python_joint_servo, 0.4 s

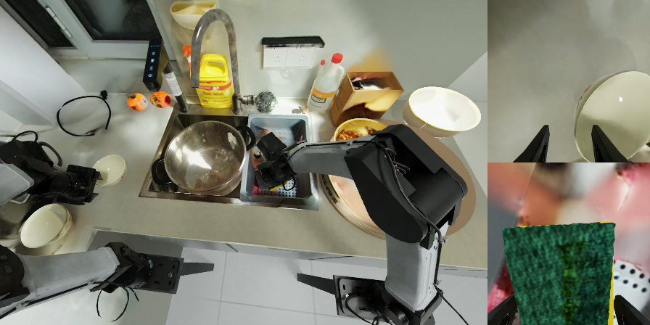R joints 39 127 74 -25 4 13, 337 -47 -62, 20 9 -97, 43 -90 0, 95. L joints 47 81 44 -33 5 -42, 213 517 61, 30 21 -93, 96 -8 29, 44. Camera 47 3 578, 48 9 -87, 10 -99 -5
right.servo_j([0.687, 2.213, 1.290, -0.429, 0.063, 0.231])
right.gripper.move(0.095)
left.servo_j([0.817, 1.410, 0.775, -0.575, 0.080, -0.727])
left.gripper.move(0.044)

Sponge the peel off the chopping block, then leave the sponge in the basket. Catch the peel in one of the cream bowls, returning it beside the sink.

right.servo_j([0.681, 2.243, 1.307, -0.402, 0.067, 0.240])
left.servo_j([0.801, 1.461, 0.761, -0.501, 0.058, -0.742])
left.gripper.move(0.045)
